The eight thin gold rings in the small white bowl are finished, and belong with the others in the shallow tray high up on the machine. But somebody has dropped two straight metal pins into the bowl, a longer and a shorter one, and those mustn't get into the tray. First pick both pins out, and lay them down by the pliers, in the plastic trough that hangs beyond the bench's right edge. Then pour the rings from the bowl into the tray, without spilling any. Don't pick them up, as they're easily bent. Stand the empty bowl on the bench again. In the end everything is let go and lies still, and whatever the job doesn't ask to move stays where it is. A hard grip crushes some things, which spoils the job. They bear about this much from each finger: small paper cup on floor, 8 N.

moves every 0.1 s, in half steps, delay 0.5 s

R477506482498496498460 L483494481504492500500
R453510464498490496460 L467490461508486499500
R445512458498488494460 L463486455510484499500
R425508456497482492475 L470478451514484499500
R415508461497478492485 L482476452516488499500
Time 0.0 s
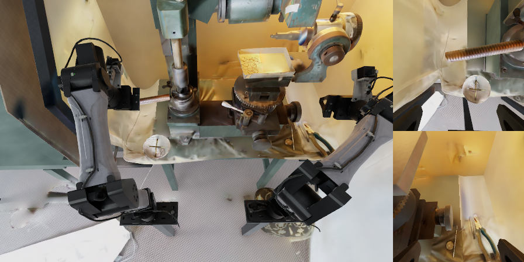C558 R611628355501555583600503497092 L440628354499588547600501501092

R402516464492474493500 L482480448514488497500
R418516474494478498500 L489484463512492497500
R418512477490476495500 L493486461512492499500
R415512481489474493500 L495490458512492499500
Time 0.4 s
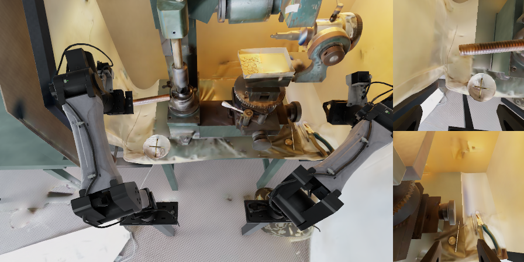C558 R606630350501556583600499500031 L434628349493587548599501512092

R403514480487468493500 L490490447514486499500
R401508480487468491500 L490484443518484501500
R405504483485468489500 L496486444518484503500
R419500486485472489500 L500488454516488503500
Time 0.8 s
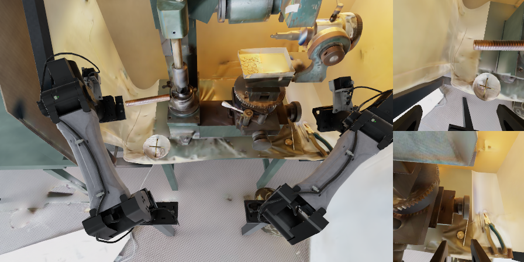C558 R595630347495557582599496509029 L430626342489585552598501520092

R425492486487474489500 L503490456516488503500
R425484488487476489500 L503492456516488503500
R433484491489478491500 L507494462514490503500
R433484491489480491500 L510494469514492505500
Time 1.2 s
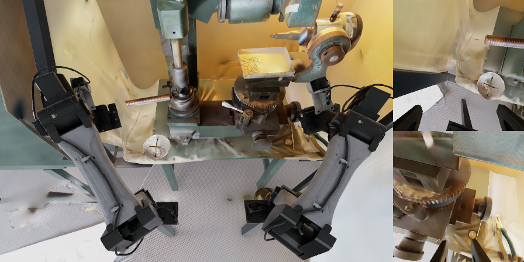C558 R578632346481563575595492531029 L426625332480581555594500533092

R434490495487480489500 L514496475512494505500
R434490495487480491500 L512496479510494505500
R434490495487482489500 L509494491508498503500
R434490495489482489500 L506496498506502500500
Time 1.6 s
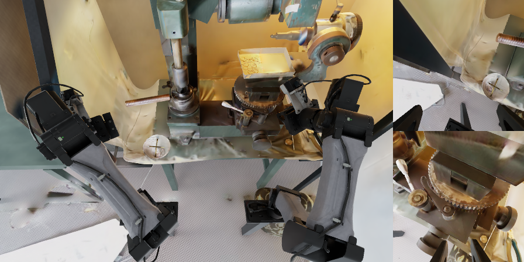C558 R563630345470568567586488550029 L425624324472577557590500544092

R430490495489482487500 L508496503506504500500
R430496497489484487500 L508496503506504500500
R430502501491484487500 L510496505506506500500
R426506500491484487500 L510494505506506500500
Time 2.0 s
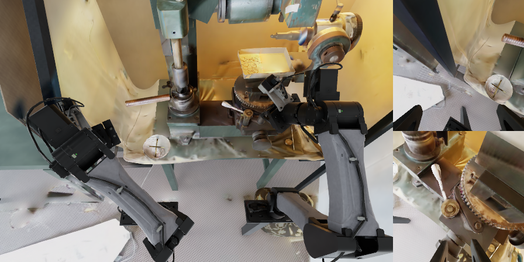C558 R551629345464573557576487564029 L426623319466574558587502549092

R452500502495492490500 L508494505506506502500
R449502506495492490500 L508494503506504502500
R445508506495492490500 L508494503506504502500
R427514504495486488500 L508492503506504502500
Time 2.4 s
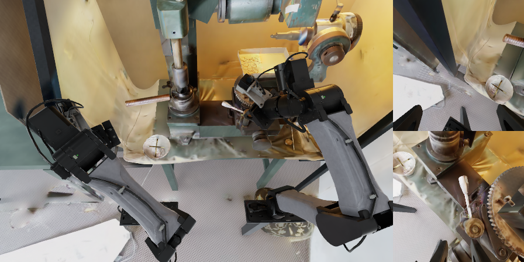C558 R538629345460579547565488575029 L426624319466574558587501549092

R445512506497490490500 L508492505506504502500
R445510508499492492500 L506492504506504502500
R439508509501492492500 L506492504506504502500
R423512510501488492500 L506492502506504502500
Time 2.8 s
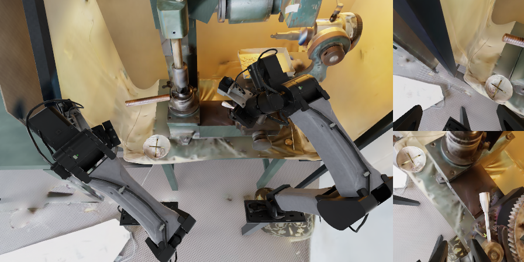C558 R525632345461584539555488582029 L426624319466574559587501549092

R439510511500492494500 L506492504506504500500
R439512513500494494500 L506492504506504502500
R433512511502492494500 L508492505506504502500
R417516510502488494500 L508492505506504502500
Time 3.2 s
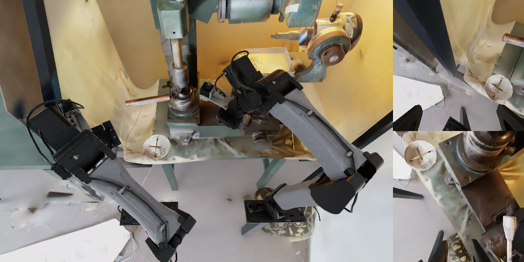C558 R515636345463588531547488588029 L426624319466574559587501549092

R435514507502492496500 L508492505504504502500
R437518509502494496500 L506492502504504502500
R433518509504494496500 L506492502504504502500
R417522508504490494500 L504492502
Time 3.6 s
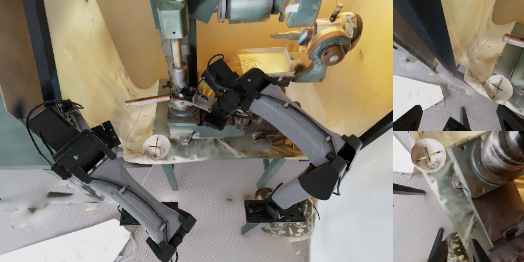C558 R505641345466590526539489591029 L426624319466574559587501549092

R433520507504492496500 L506492504506504502500
R435524505502492496500 L506492504506504502500
R433524505504492496500 L506492504504504502500
R417530504504490494500 L506492504504504502500
